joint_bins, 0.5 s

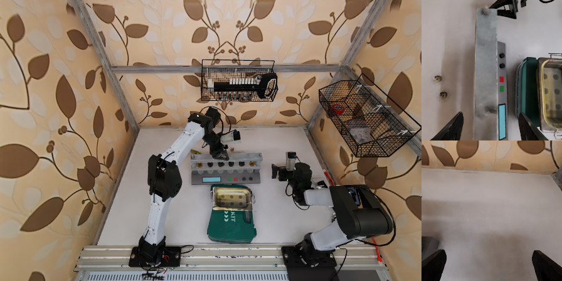R joints 3 88 22 41 1 -1, 386 -287 90, 90 3 -43, 5 -100 2, 103. L joints -28 125 126 -75 30 57, 384 9 200, -2 -56 -83, -100 -1 2, 66. Camera -144 71 879, 67 1 -75, 0 -100 -1

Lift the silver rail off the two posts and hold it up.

128 128 128 128 128 128 255 126 130 111 148 127 126 164
